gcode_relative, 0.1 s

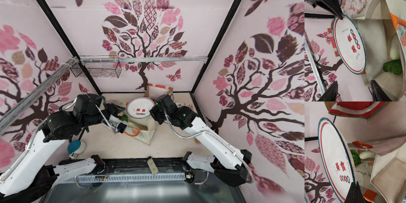R 246 -65 316, 50 51 -70, -50 -49 -71, 3. L 218 105 373, 56 -52 -64, -47 44 -77, 51. Camera -57 -59 799, 64 -2 -77, -3 -100 0

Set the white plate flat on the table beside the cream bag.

T1 G91 G1 X0.2 Y-0.3 Z0.1 A0.0 B0.0 C0.0 S0.0
T2 G91 G1 X-0.4 Y-0.1 Z-0.4 A0.0 B0.0 C0.0 S50.3
